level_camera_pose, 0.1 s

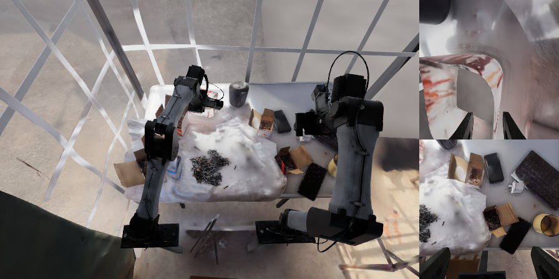R 318 601 385, 1 90 43, 100 0 -1, 92. L -42 825 644, 21 93 30, -20 34 -92, 34. Camera 906, -1 87 50, 100 1 0
R579650346501590543600500499092 L489706411521593530480534408034

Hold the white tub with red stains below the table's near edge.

L489711411520594528480532407033
